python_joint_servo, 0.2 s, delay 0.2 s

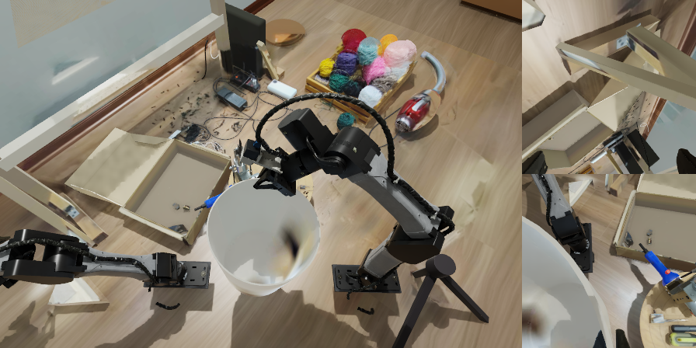R joints 57 92 118 -76 -26 -17, 144 39 497, -4 73 -68, 99 -6 -12, 8. L joints 102 124 118 -88 40 -28, 22 727 293, 64 8 -77, 56 64 53, 93. Camera -169 21 1076, 51 2 -86, 2 -100 -1
right.servo_j([0.988, 1.610, 2.067, -1.319, -0.447, -0.304])
right.gripper.move(0.008)
left.servo_j([1.779, 2.162, 2.060, -1.538, 0.693, -0.486])
left.gripper.move(0.093)

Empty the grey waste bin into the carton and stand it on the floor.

right.servo_j([0.974, 1.626, 2.023, -1.371, -0.425, -0.366])
right.gripper.move(0.000)
